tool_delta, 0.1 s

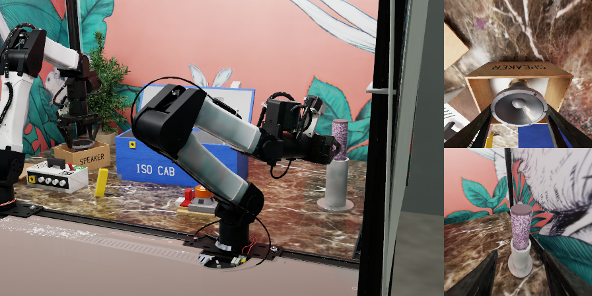R 245 345 1236, 71 18 68, 69 0 -72, 70. L -435 437 1600, 1 100 1, 68 -1 73, 80. Camera 518, 0 27 96, 100 0 0

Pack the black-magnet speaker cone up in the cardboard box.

R500500500500500500501 L500500503500500500459
